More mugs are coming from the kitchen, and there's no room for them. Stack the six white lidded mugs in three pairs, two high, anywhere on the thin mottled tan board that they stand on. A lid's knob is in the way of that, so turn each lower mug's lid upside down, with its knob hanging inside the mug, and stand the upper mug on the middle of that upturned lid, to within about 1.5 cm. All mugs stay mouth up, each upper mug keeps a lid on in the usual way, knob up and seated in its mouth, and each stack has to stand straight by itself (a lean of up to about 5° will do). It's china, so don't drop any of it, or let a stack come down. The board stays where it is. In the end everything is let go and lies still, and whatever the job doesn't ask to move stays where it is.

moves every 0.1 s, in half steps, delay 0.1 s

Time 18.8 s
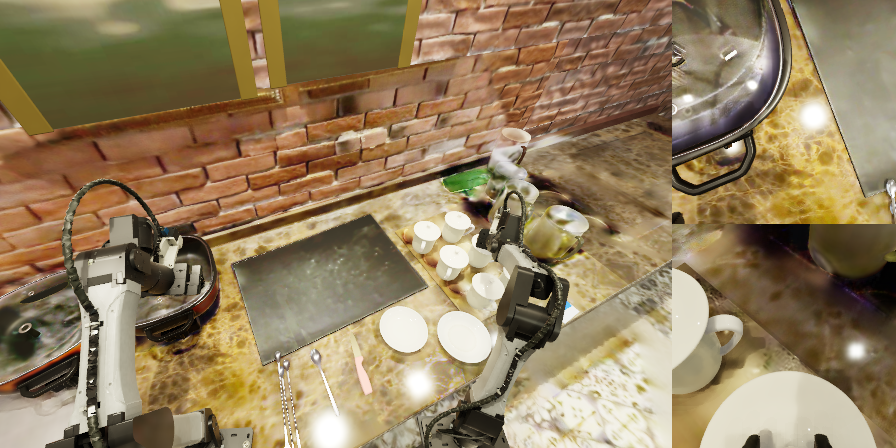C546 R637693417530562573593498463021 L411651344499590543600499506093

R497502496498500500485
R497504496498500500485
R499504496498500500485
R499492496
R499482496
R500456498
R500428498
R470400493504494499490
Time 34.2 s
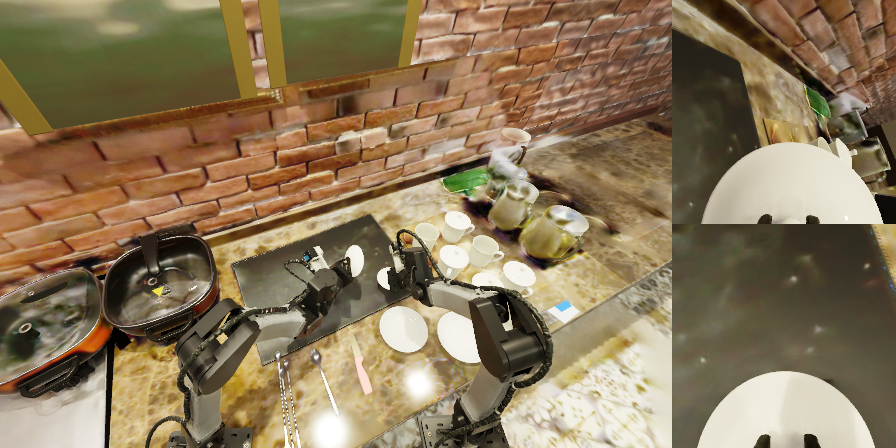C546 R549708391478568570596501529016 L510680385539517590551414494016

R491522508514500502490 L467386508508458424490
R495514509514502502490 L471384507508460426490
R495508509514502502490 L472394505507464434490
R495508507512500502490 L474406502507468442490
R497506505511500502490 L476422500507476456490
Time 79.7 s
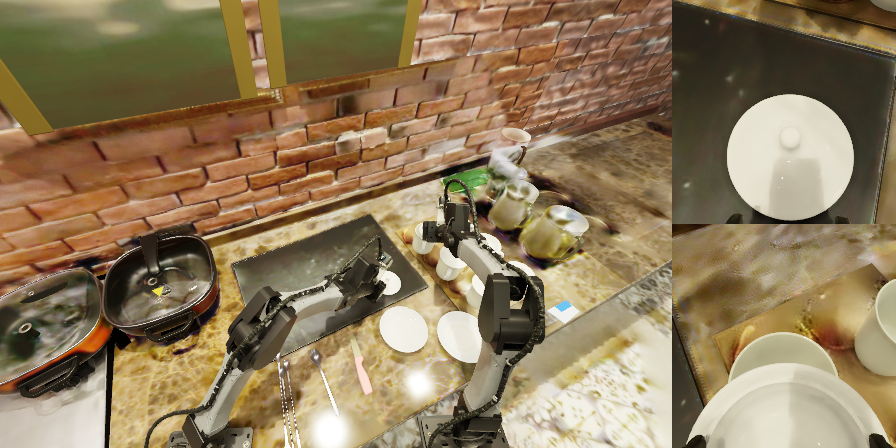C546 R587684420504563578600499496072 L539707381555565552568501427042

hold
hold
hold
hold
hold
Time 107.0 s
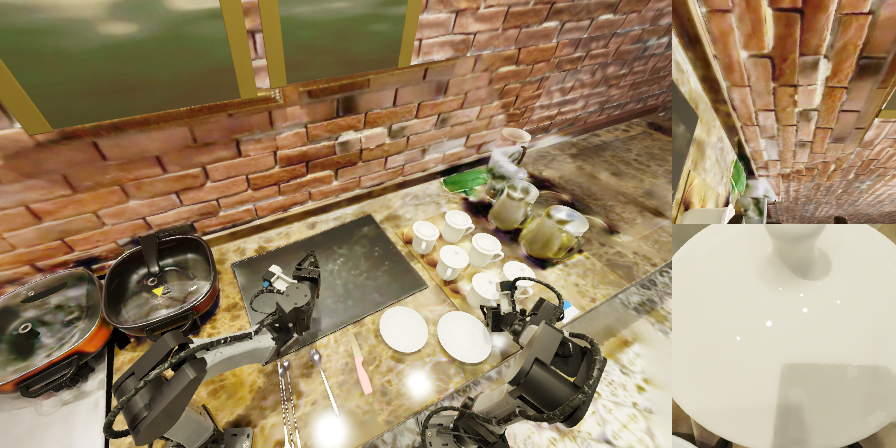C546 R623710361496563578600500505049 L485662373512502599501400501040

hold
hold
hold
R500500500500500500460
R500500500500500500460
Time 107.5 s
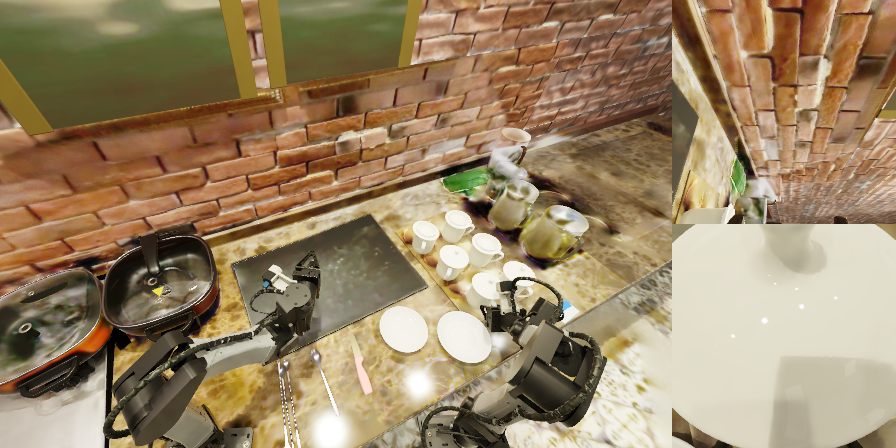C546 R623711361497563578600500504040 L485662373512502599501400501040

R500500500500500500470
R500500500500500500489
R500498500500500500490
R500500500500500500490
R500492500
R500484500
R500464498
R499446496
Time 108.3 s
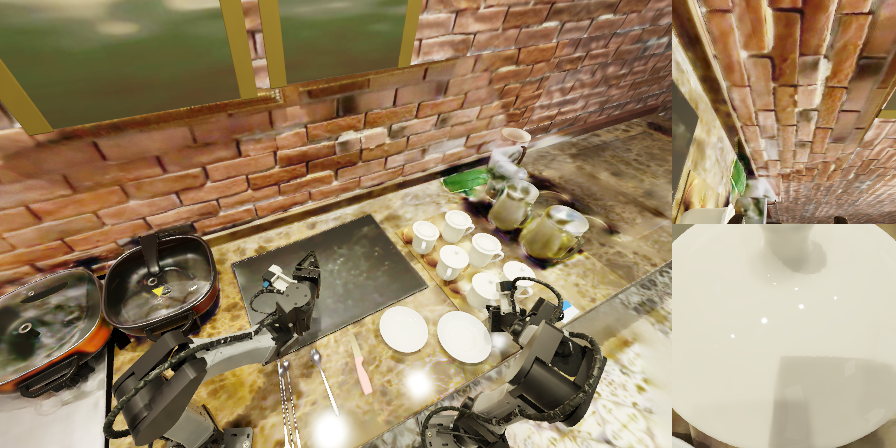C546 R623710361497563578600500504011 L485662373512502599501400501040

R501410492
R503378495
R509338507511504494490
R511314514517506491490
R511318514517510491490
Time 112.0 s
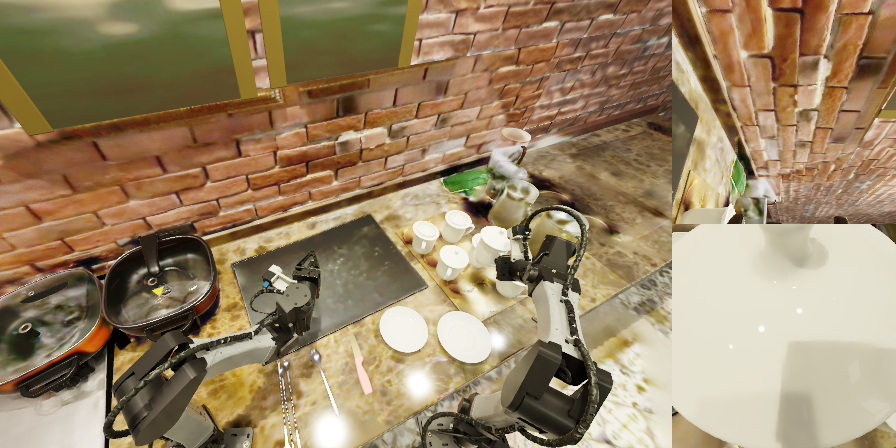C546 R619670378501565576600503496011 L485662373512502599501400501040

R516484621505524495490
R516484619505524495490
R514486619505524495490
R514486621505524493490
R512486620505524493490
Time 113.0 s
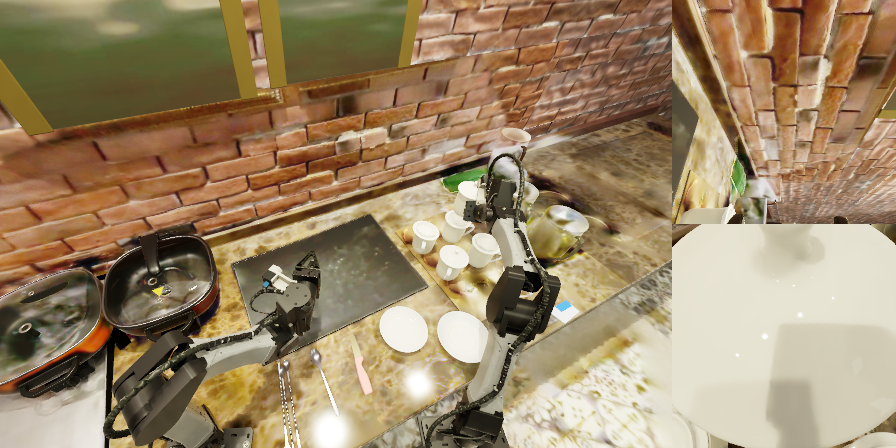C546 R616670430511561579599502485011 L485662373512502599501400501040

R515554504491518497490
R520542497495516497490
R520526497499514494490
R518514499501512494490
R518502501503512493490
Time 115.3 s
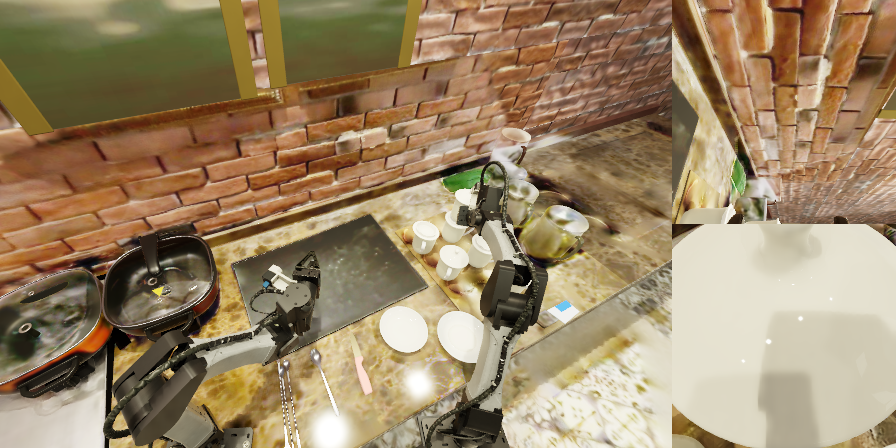C546 R618681433518564575597500476011 L485662373512502599501400501040

R500518498
R497518496
R497520494
R496518490496498501537
R496518490494498501537
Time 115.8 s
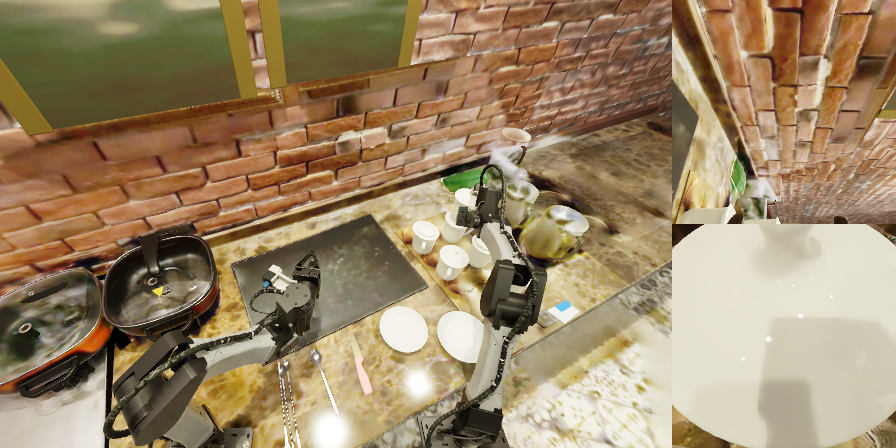C546 R618682434519561577597500476015 L485662373512502599501400501040

R496520487492498501527
R494534477485498505500
R494540475483498505500
R494538475483500505500
R494534477482500503500
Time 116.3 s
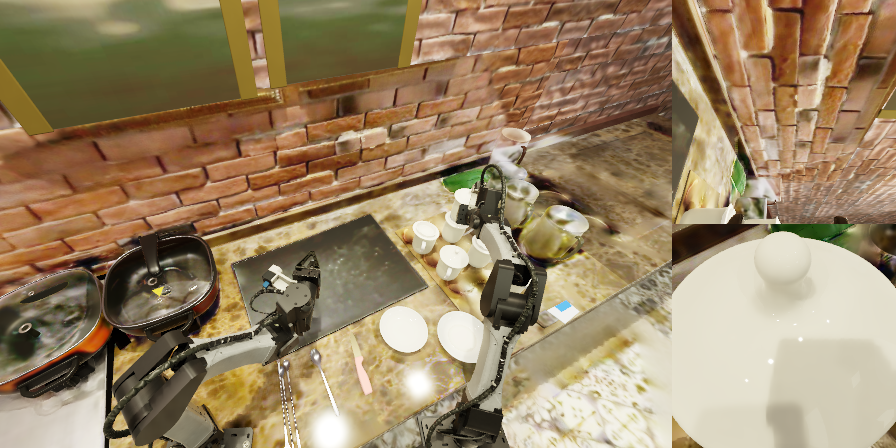C546 R619681436519558580597500477047 L485662373512502599501400501040

R493522471486500502500
R492512465490500502500
R487500443494500501500
R484486430
R475474413
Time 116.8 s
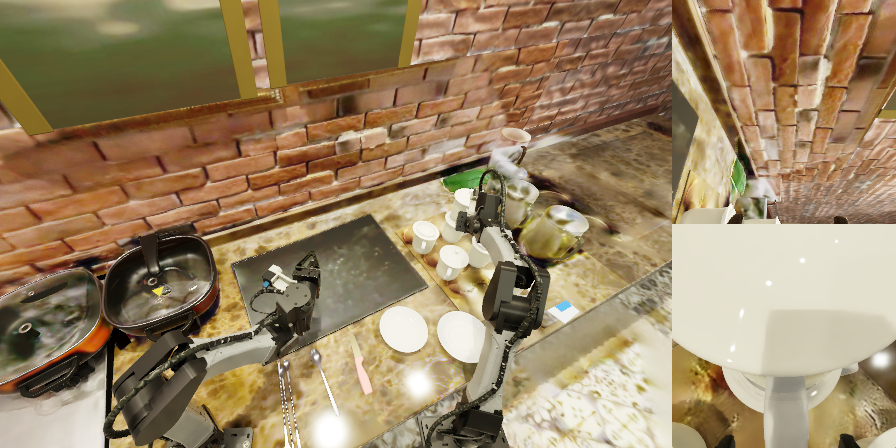C546 R617685428518564575597500477047 L485662373512502599501400501040

R470462408506504499500
R455460398506510499500
R442464394506518499500
R435468391504522499500
R441474388504528499500
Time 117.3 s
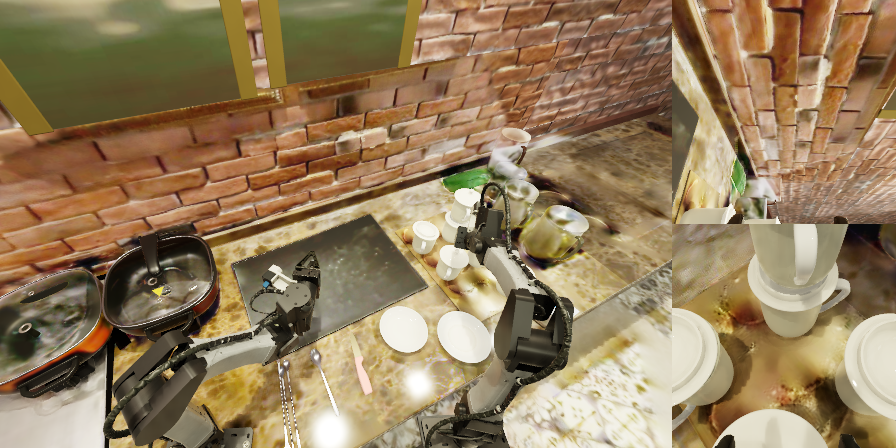C546 R606678405519564574597500475047 L485662373512502599501400501040

R448492385502532500500
R454514380498534500500
R473564411494530501500
R495602444492526501500
R512614478494522499500
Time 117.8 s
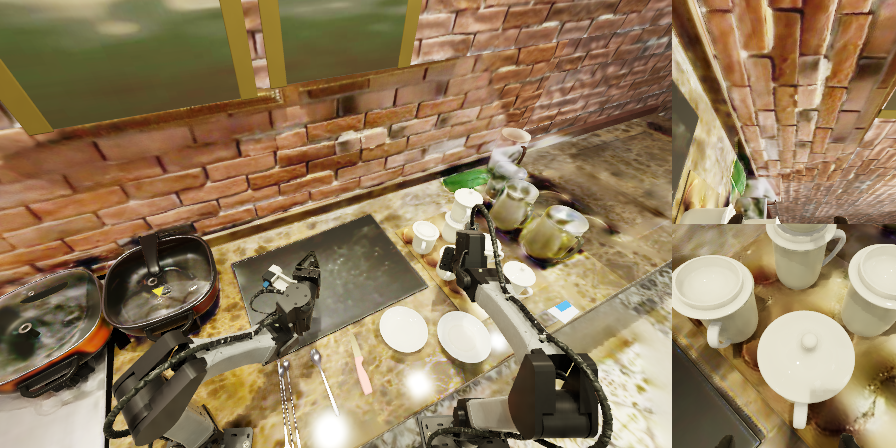C546 R592677383527562574594502465047 L485662373512502599501400501040

R516600497498516498500
R511562514504512499500
R507538519506508499500
R507518517506508499500
R506514513504506497500
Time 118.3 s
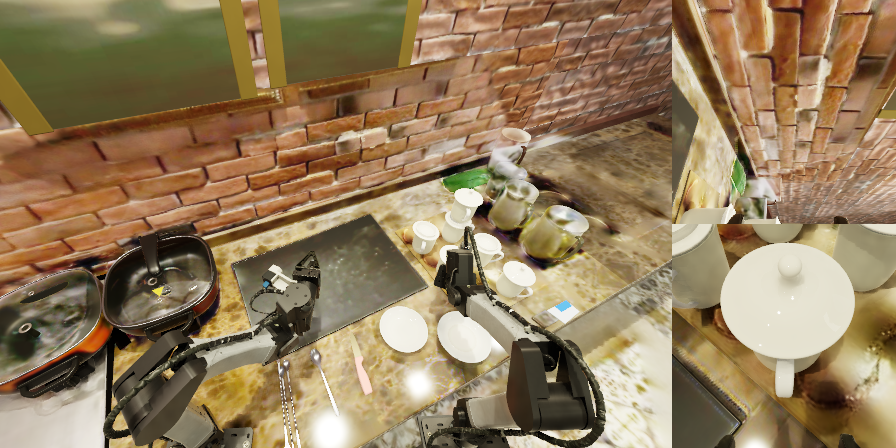C546 R593692380531564570591501459047 L485662373512502599501400501040

R505516507500506498500
R505522505498506498500
R505524503495506497500
R506524501493504497500
R506520499494504499500
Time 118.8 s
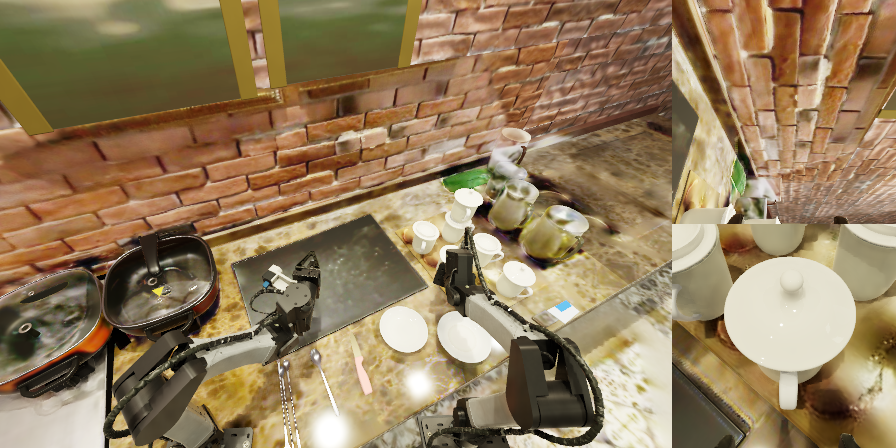C546 R593692381532562571591502458047 L485662373512502599501400501041

R504510499
R504504499
R502502500
hold
hold
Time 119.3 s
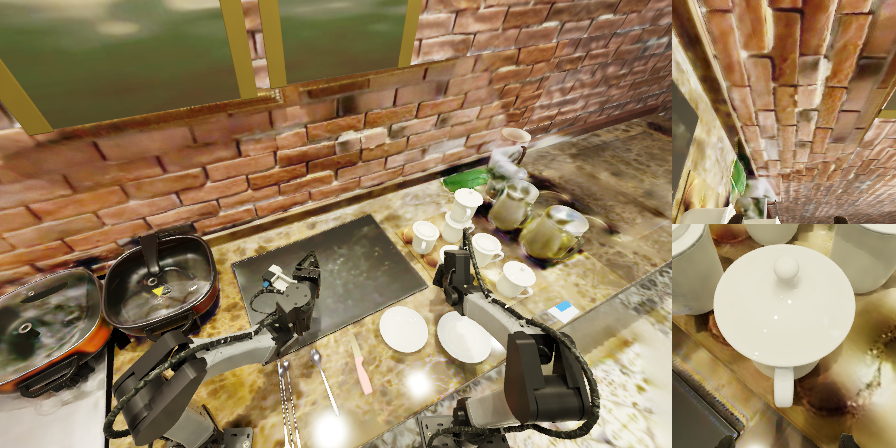C546 R594694381533563570590501456047 L485662373512502599501400501041

hold
R503508504
R503516506
R505532515502500500500
R506544523
R512554533506500501500
R514554538508500501500
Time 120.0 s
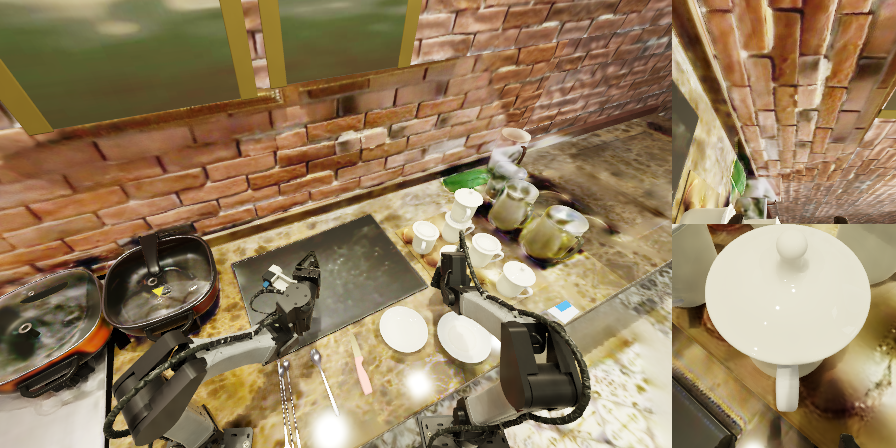C546 R594701383533565568590500456047 L485662373512502599501400501041

R517540544510500500500
R513526544510498500500
R511512539510496500500
R508500537510494500500
R503488532510494500500
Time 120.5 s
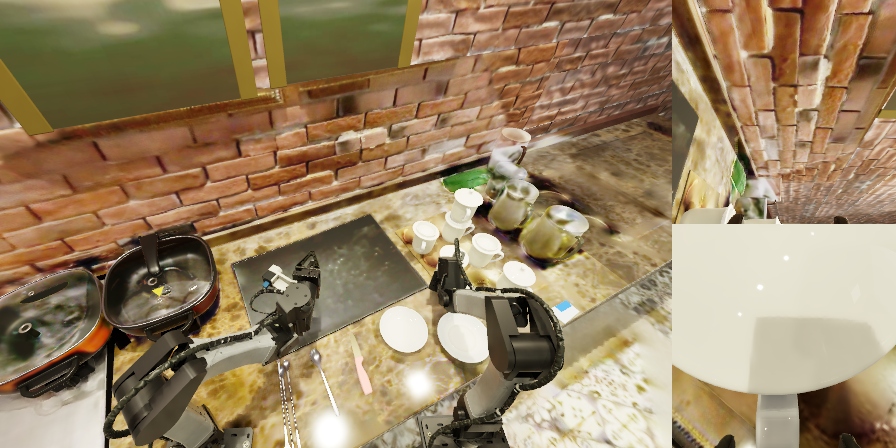C546 R597712387535566567589500454047 L485662373512502599501400501041

R501482528510494500500
R498480523508494501500
R497484519508494501500
R499484518506494501500
R499486516506496499500
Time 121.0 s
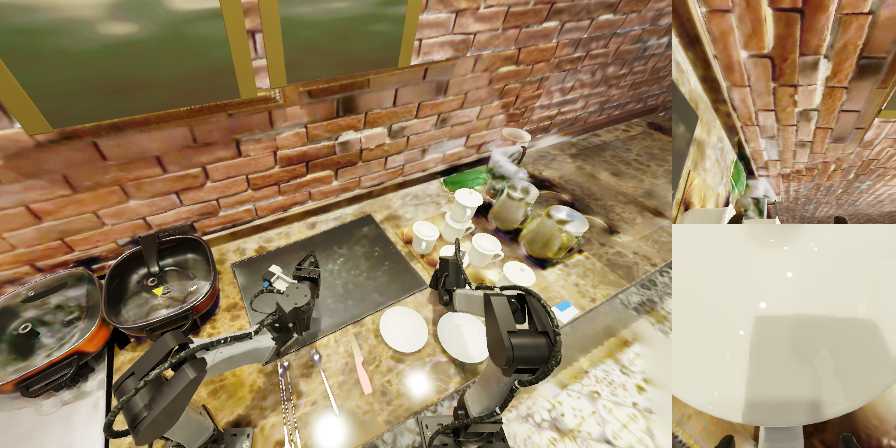C546 R597712389534564569589501454047 L485662373512502599501400501041

R498488514
R497494509
R499498504
hold
hold
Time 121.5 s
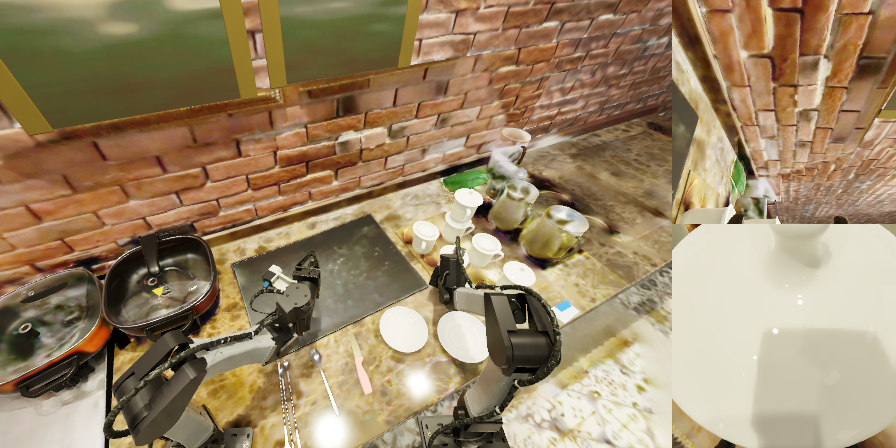C546 R597710391534562571590502456047 L485662373512502599501400501041

hold
R500500500500500500460
R500500500500500500460
R500500500500500500473
R500500500500500502490
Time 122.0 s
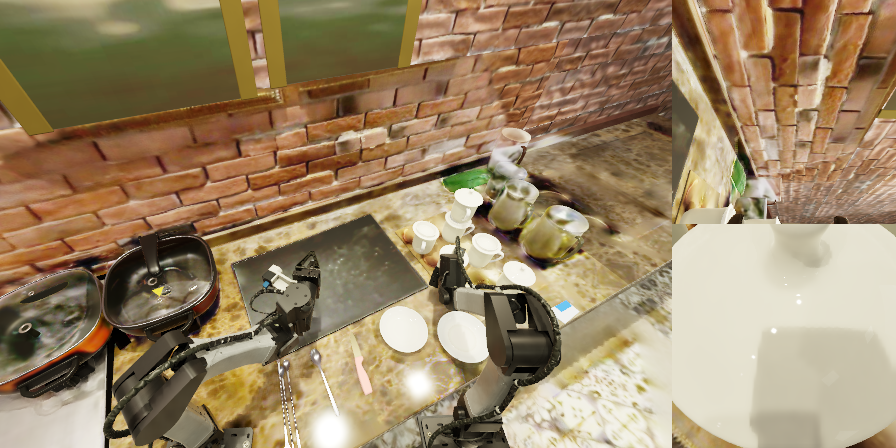C546 R597710391534562571590502456012 L485662373512502599501400501041

R500500500500500502490
R500500500500500502490
R500490500
R500482500
R501454496
R503428491
R504386489502494500490
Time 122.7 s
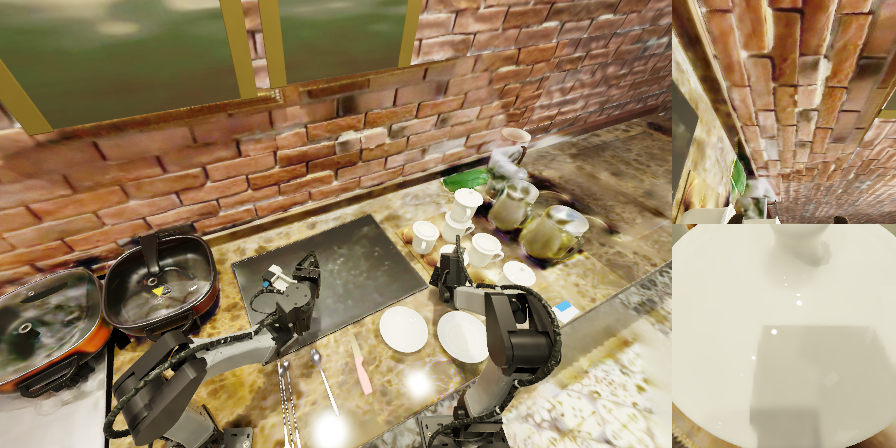C546 R597710391533564569590501456012 L485662373512502599501400501041

R507346493508490499490
R508316509516486497490
R505304519519482495490
R501330518519480495490
R498360511515480495490
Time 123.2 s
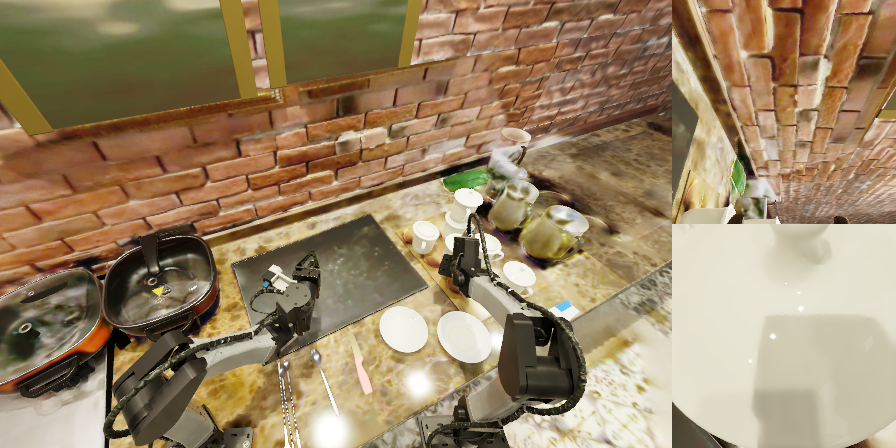C546 R598690390526567569593501463012 L485662373512502599501400501041

R498398500512484496490
R498414500512488496490
R501422504515492495490
R502420510521496494490
R505416515525498494490
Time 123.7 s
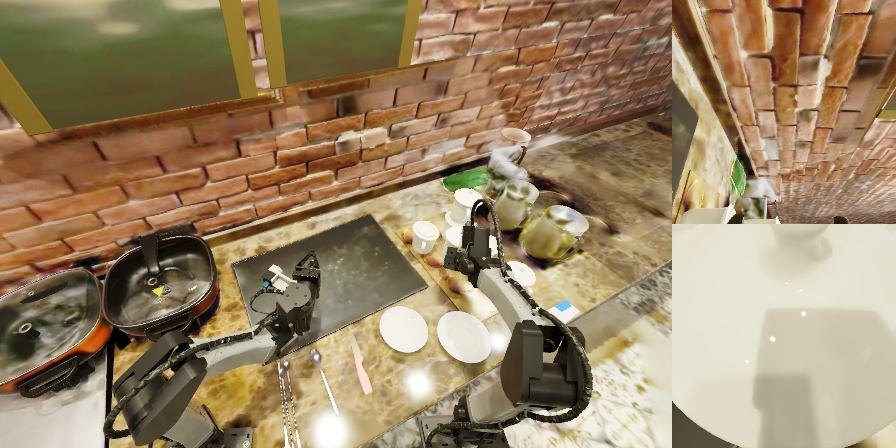C546 R597684388520572567596500471012 L485662373512502599501400501041

R507414517528500495490
R507412519530502495490
R508412521530502495490
R507418519528502495490
R507436517524502496490
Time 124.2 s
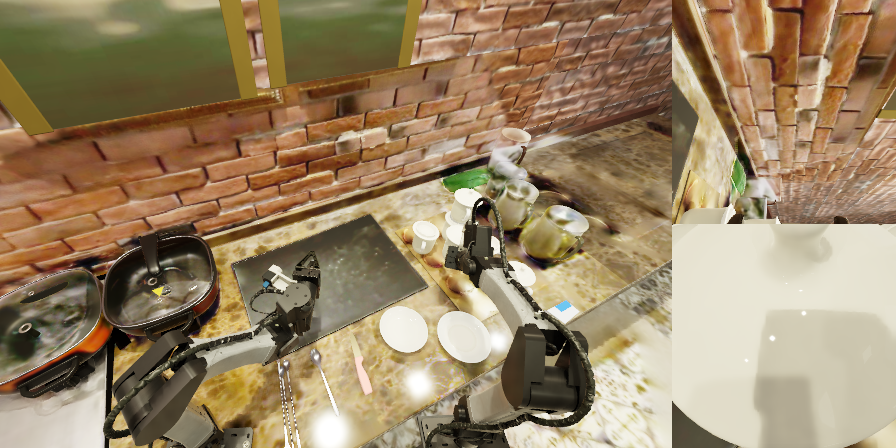C546 R597679388520569569596501472012 L485662373512502599501400501041

R506466513516502497490
R505494507
R503510504
R502514500
R502514500
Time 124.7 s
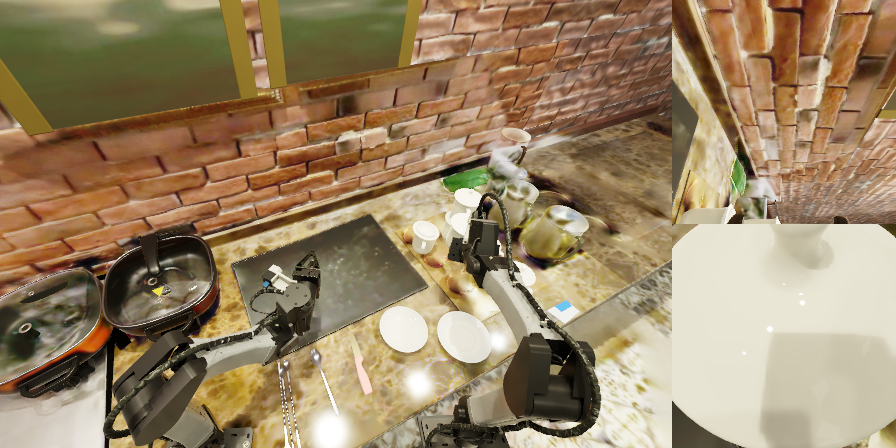C546 R597671390521561576596502472012 L485662373512502599501400501041

R500514500
R500514500
R500514498
R500514498
R500514498
R500514498
R500512498
R500508498
R495504507498498500490
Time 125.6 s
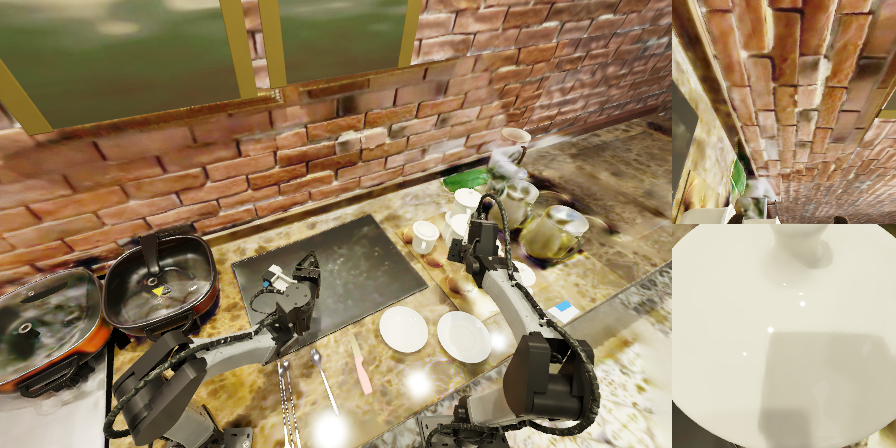C546 R598673390521562575596502472012 L485662373512502599501400501041

R492502515498496500490
R480502540498488498490
R472494561500482498490
R460480590506476499490
R446470604508470501490
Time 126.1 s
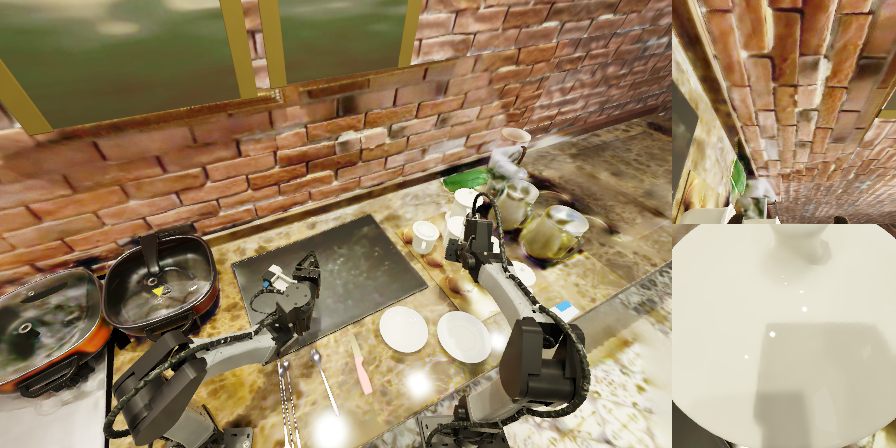C546 R597678395520566573596500474012 L485662373512502599501400501041

R437468608510466500490
R435470606508464501490
R445484584508468501490
R452496565506472501490
R465502534504480501490
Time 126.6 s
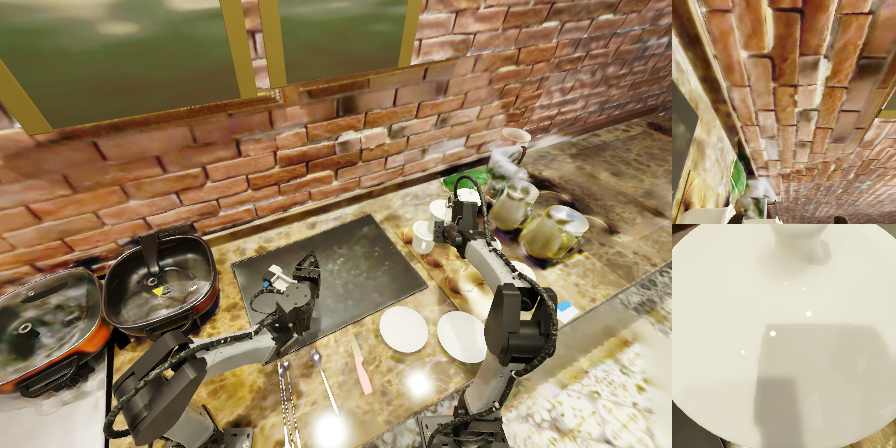C546 R590679414508564576599500489012 L485662373512502599501400501041

R471500521504486501490
R476486514506490501490
R477486510504490501490
R477486510505492503490
R479486510505492503490
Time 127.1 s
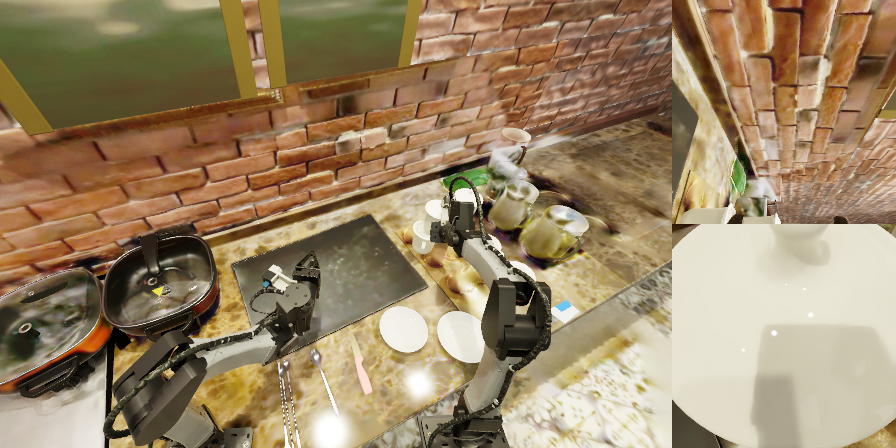C546 R589681417507564576600499493012 L485662373512502599501400501041

R479486510505492503490
R479486508503492504490
R481486507502494502490
R485488507502494502490
R493488505
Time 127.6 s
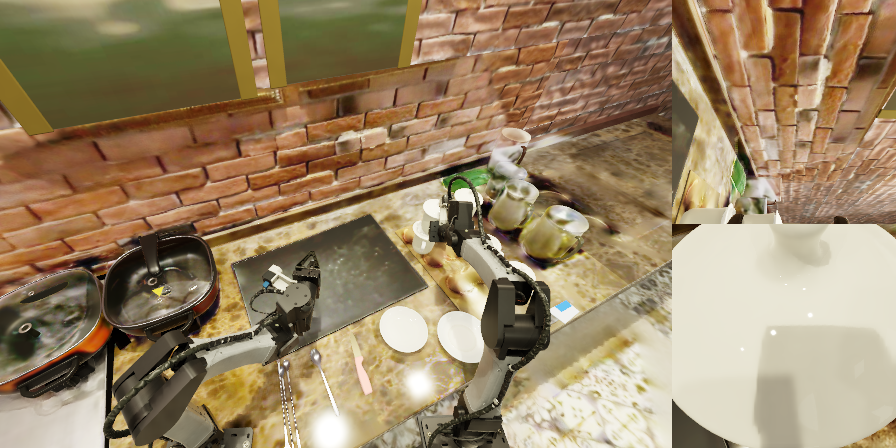C546 R587680417504564577600500495012 L485662373512502599501400502041

R500492502
R504496499
R504502497
R506504497
R504504497
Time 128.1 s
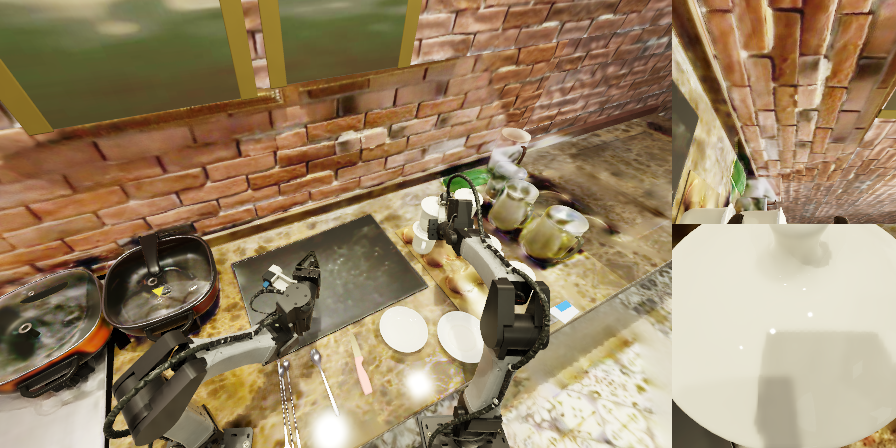C546 R586679418502563578600500497012 L485662373512502599501400502041

R504504497
R504504497
R504502497
hold
hold
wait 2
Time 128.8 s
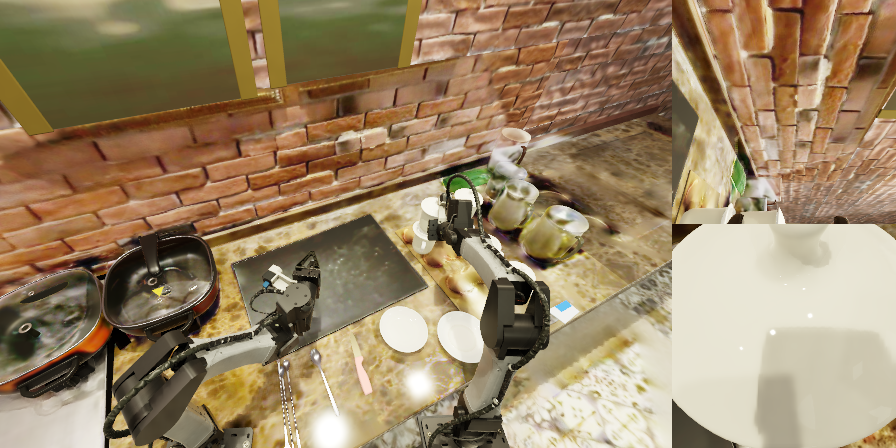C546 R586679418502563577600500497012 L485662373512502599501400502041

hold
R498506502
R499512504
R499516504
R499518504
R501518504
R503518506
R507520505
R507520503
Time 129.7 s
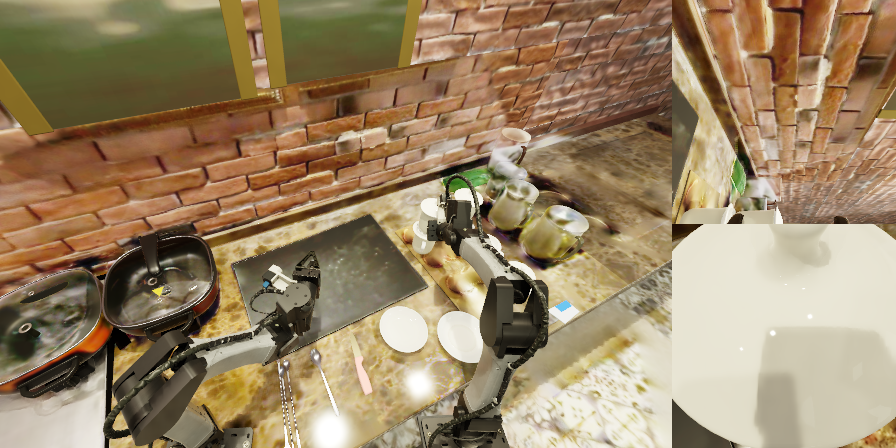C546 R586681419502563577600500497012 L485662373512502599501400502041

R504520501
R504520499
R504520499
R504518497
R504520497
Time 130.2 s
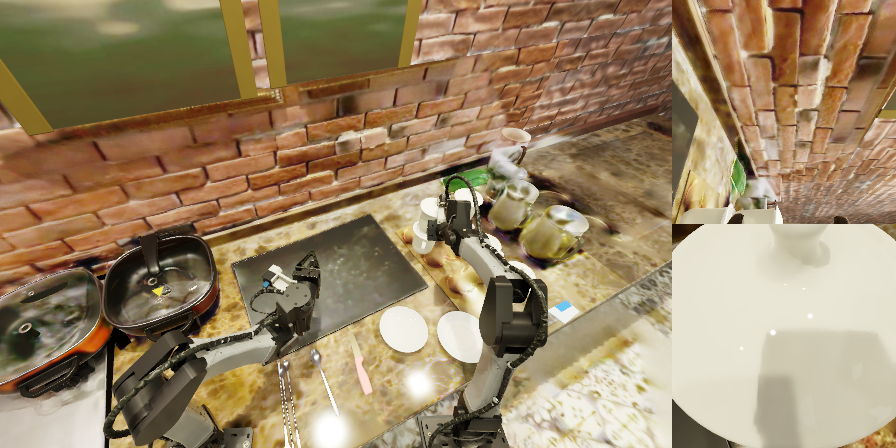C546 R586681419502563578600500497012 L485662373512502599501400502041

R504518497
R501516496
R499514494
R497514494
R497514494
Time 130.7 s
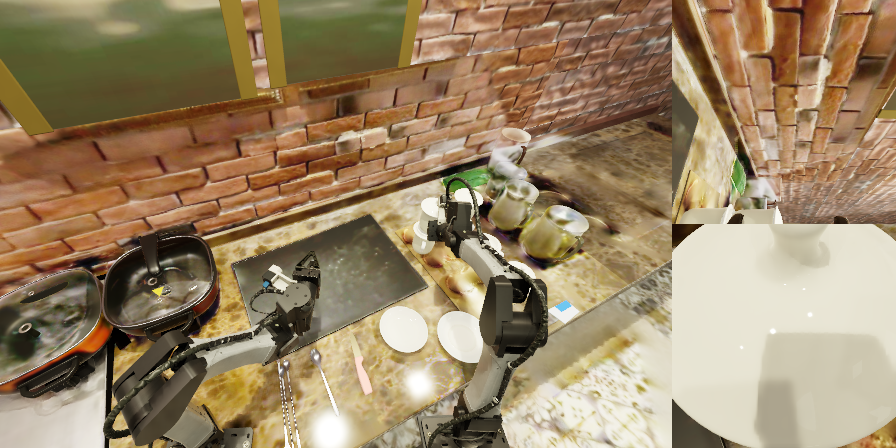C546 R587681420503561579600500497012 L485662373512502599501400502041

R499512494
R499512494
R499512494
R499512494
R499512494
R499512494
R499512494
R499512494
R499510494
R499512494
R499512494496500501537
R499510494496500501537
R499510496496500501527
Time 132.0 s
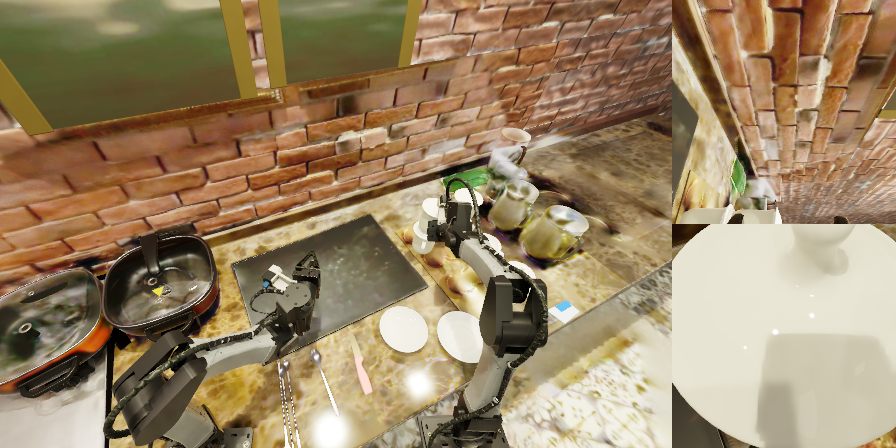C546 R587682420502561579600500497033 L485662373512502599501400502041

R499506496
R500504498
hold
hold
R500500490
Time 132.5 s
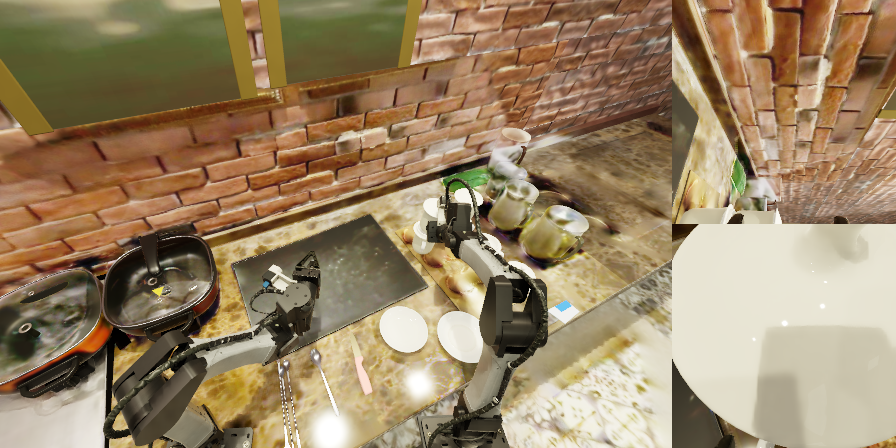C546 R586683419502563578600500497047 L485662373512502599501400502041

R501498480
R500492451
R498472429
R514442413512500498500
R532422410518498499500
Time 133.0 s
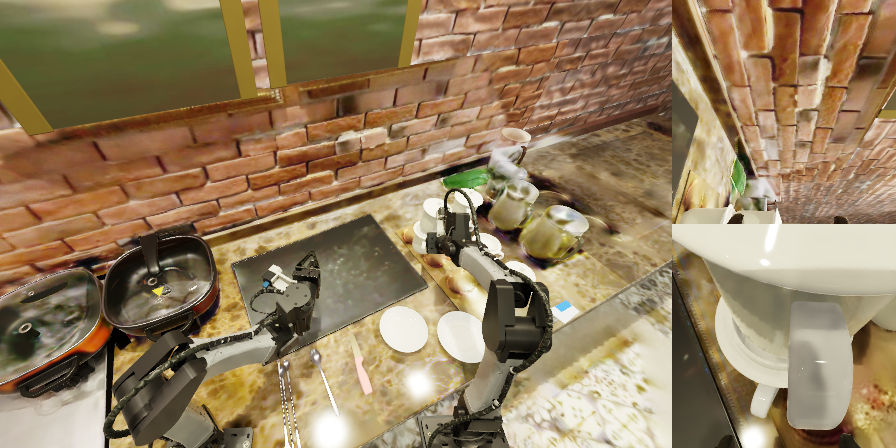C546 R586690410502568573600501497047 L485662373512502599501400502041

R573430417516492497500
R606446428514486498500
R619464434510480498500
R612476431506474497500
R598478429506468497500
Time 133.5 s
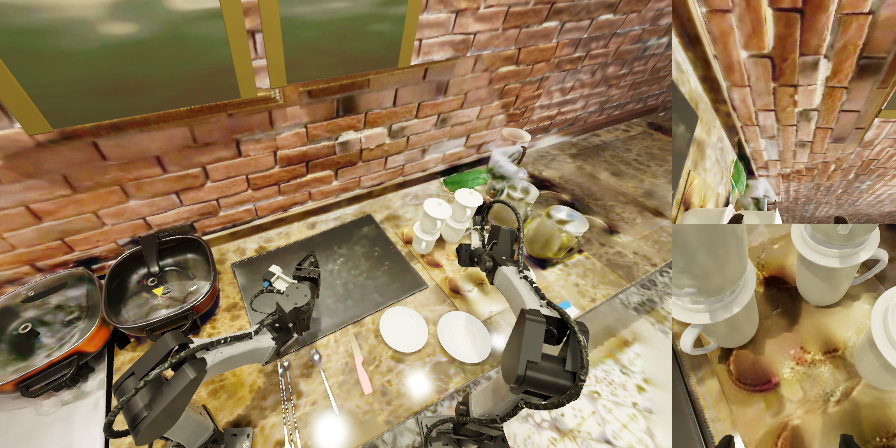C546 R607682393502565576600501497047 L485662373512502599501400502041

R591472428506466497500
R591468428508464497500
R594462434510464496500
R595468440508462497500
R593482436504462499500
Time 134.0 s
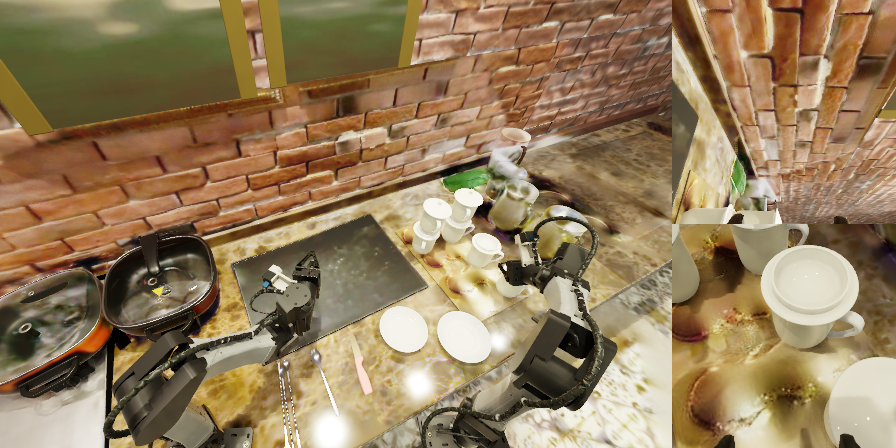C546 R635680378496564577600499506047 L485662373512502599501400502041

R588490433502462502500
R585492429502464502500
R561520441503466504500
R537548453503470504500
R500568474503474508500
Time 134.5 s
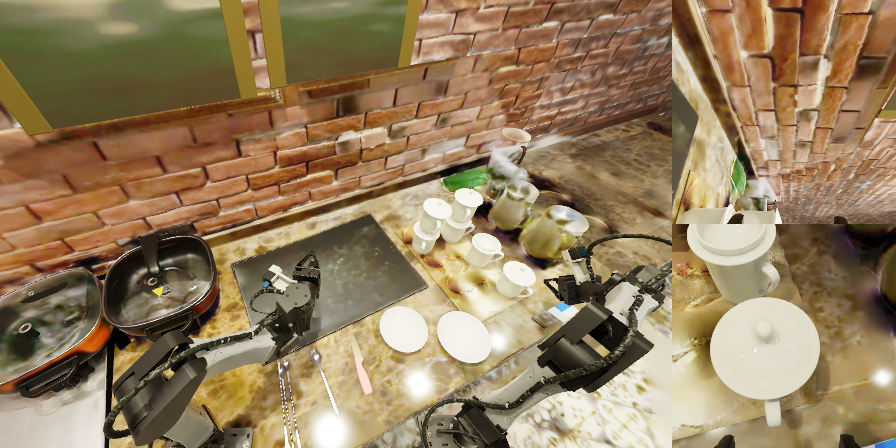C546 R660682365487565575598497519047 L485662373512502599501400502041

R483566493505480505500
R478542502507486503500
R482526503509492503500
R491508508508494501500
R493500507507496503500
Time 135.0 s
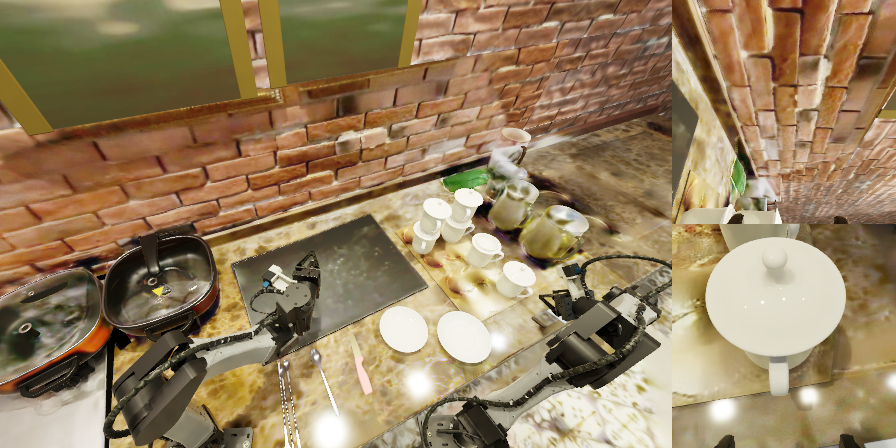C546 R660694362480565573596499527047 L485662373512502599501400502041

R493496505507496503500
R491496506505496505500
R488496504505496505500
R488496504505496505500
R490496504503498506500
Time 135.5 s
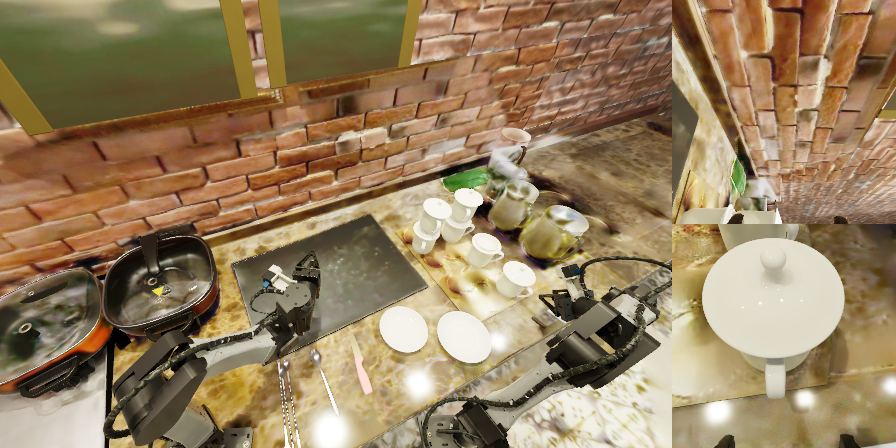C546 R660694362480565574596497528047 L485662373512502599501400502041

R492498501
R494500501
R496500501
hold
hold
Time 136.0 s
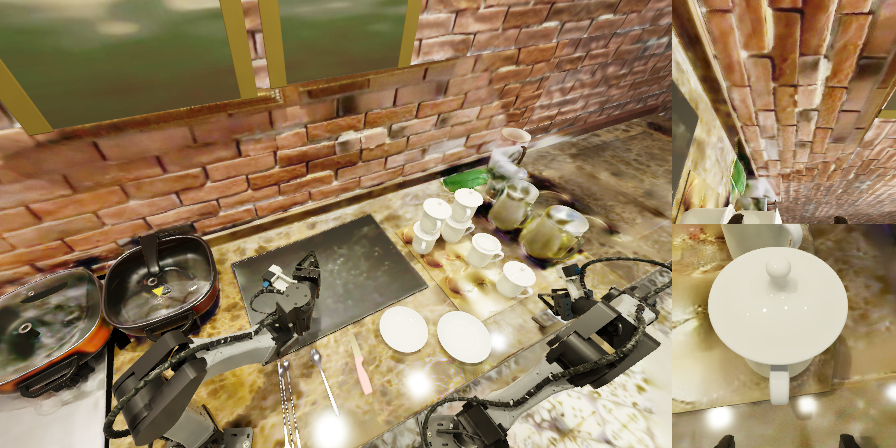C546 R660694363479563575596498529047 L485662373512502599501400502041

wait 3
R499508504
R497516509
R492538515500498502500
R488558522
R487570529497500505500
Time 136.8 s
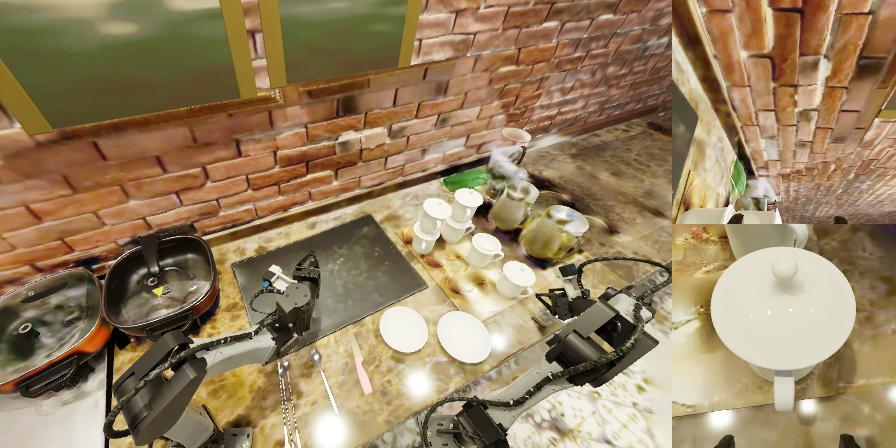C546 R658696364477563574595499530047 L485662373512502599501400502041

R488568536
R494552537
R500544535501504496500
R504534526499506496500
R510528521499506494500
